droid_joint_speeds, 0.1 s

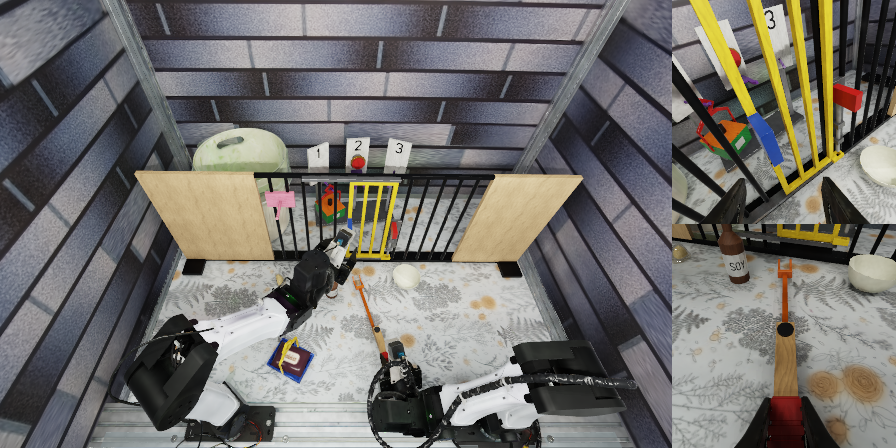R joints 92 86 23 -2 60 61, 140 -69 39, 86 23 -46, 27 -96 1, 23. L joints -41 82 43 28 -13 10, 361 39 214, 86 -46 -20, -50 -84 -22, 54. Camera -128 70 886, 64 -1 -77, 0 -100 1

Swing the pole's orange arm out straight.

[-0.03, -0.01, 0.02, -0.04, -0.07, -0.02, 0.87, 0.00, 0.00, 0.00, 0.00, 0.00, 0.00, 0.43]
